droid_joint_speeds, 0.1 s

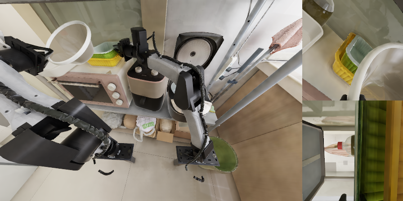R joints 40 126 125 2 -24 91, 454 239 387, 43 90 1, 0 1 -100, 15. L joints 66 67 84 -36 64 -27, 251 418 438, 99 1 -15, 11 -71 70, 14. Camera -81 1 557, 64 5 -76, 5 -100 -3

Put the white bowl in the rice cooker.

[-0.02, -0.34, -0.21, -0.44, 0.11, -0.08, 0.84, 0.00, 0.00, 0.00, 0.00, 0.00, 0.00, 1.00]
